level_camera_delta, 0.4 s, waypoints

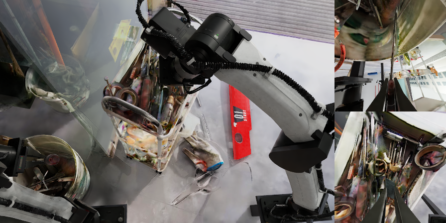R 40 510 329, -11 91 40, 99 9 6, 16. L -349 715 157, 58 81 10, 1 -13 99, 12. Camera 1044, 3 91 41, 100 -4 0

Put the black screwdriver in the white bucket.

R500500499500500499485 L509586494496500490488
